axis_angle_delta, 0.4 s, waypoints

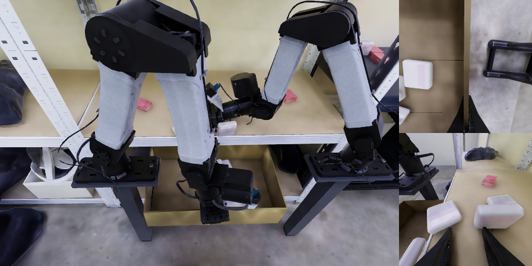R 198 102 490, -2 94 -33, 100 2 0, 53. L -80 49 389, -1 -23 -97, -100 0 1, 5. Camera -319 124 961, 70 -5 -72, -4 -100 2

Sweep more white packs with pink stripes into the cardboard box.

right position: -4.5 0.1 1.7; rotation: 0.80 0.47 -0.39 0.3; gripper: 5.3
left position: 0.0 0.1 0.0; rotation: 0.81 -0.29 -0.51 0.4; gripper: 0.0
